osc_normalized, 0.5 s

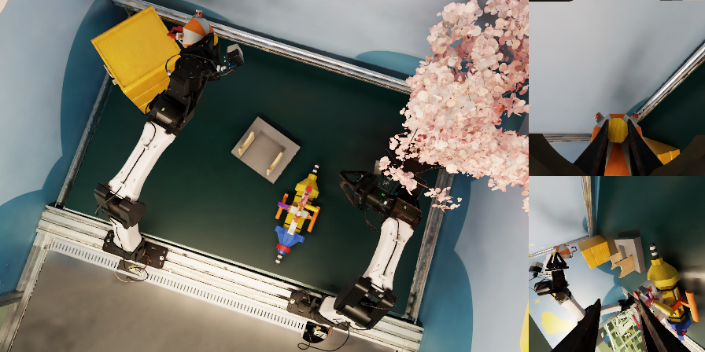R 386 -237 186, 28 85 -45, -42 -31 -85, 48. L 595 206 354, 95 0 -31, -27 -51 -82, 26. Camera 173 -67 1404, 12 4 -99, 30 -95 0

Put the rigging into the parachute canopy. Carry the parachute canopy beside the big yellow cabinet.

[-0.006, 0.001, 0.002, 0.006, -0.001, 0.001, -0.06, 0.006, 0.399, -0.101, 0.147, -0.050, 0.322, 1.00]
